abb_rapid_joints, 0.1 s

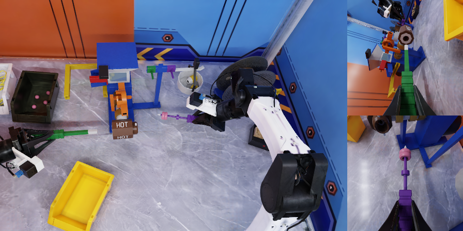R joints -1 109 89 -57 -39 -77, 404 -207 140, 20 62 -76, 98 -20 9, 20. L joints 16 100 41 21 78 108, 359 234 123, 42 -90 -14, -36 -3 -93, 20. Camera 6 2 847, 50 -16 -85, -9 -99 14
T_ROB_R: MoveAbsJ [-1.0,108.6,89.1,-56.7,-39.2,-76.6], vmax, fine, tool0;
T_ROB_R: g_MoveTo 19.8;
T_ROB_L: MoveAbsJ [15.8,99.8,40.8,20.7,77.9,108.4], vmax, fine, tool0;
T_ROB_L: g_MoveTo 19.9;

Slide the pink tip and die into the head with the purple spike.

T_ROB_R: MoveAbsJ [0.8,118.9,102.0,-76.3,-43.5,-91.4], vmax, fine, tool0;
T_ROB_R: g_MoveTo 6.2;
T_ROB_L: g_MoveTo 7.2;
